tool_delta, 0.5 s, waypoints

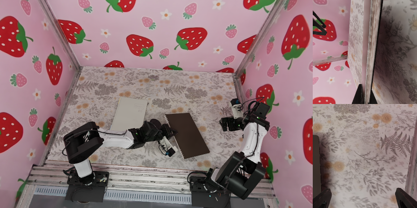R 378 819 415, -12 83 55, 98 1 20, 95. L 96 862 367, 84 46 29, -44 89 -16, 6. Camera 972, 0 85 53, 100 0 0

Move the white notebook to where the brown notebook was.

R500500500499499500501 L492522511502499500513
